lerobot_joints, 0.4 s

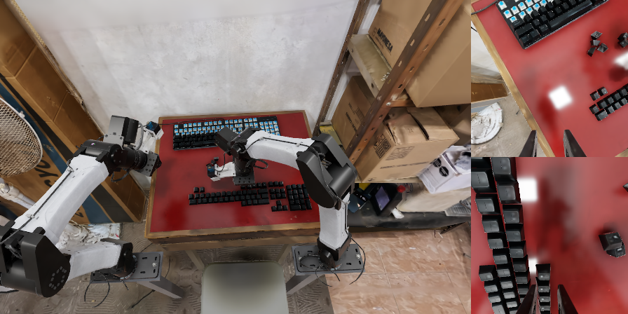R joints 44 110 78 -54 1 -47, 262 -57 43, 5 3 -100, 100 2 5, 22. L joints -14 69 56 -48 7 12, 281 220 154, 43 -23 -87, -46 -89 0, 26. Camera -164 -28 853, 54 -1 -84, -4 -100 -1
{"right_j1.pos": 44.4, "right_j2.pos": 109.7, "right_j3.pos": 77.6, "right_j4.pos": -54.4, "right_j5.pos": 1.1, "right_j6.pos": -46.9, "right_grip.pos": 23, "left_j1.pos": -14.1, "left_j2.pos": 69.2, "left_j3.pos": 55.8, "left_j4.pos": -48.3, "left_j5.pos": 6.9, "left_j6.pos": 11.7, "left_grip.pos": 28}

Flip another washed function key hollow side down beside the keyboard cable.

{"right_j1.pos": 42.0, "right_j2.pos": 112.7, "right_j3.pos": 88.0, "right_j4.pos": -59.7, "right_j5.pos": -3.4, "right_j6.pos": -4.6, "right_grip.pos": 22, "left_j1.pos": -14.1, "left_j2.pos": 69.2, "left_j3.pos": 55.8, "left_j4.pos": -48.3, "left_j5.pos": 6.9, "left_j6.pos": 11.7, "left_grip.pos": 27}
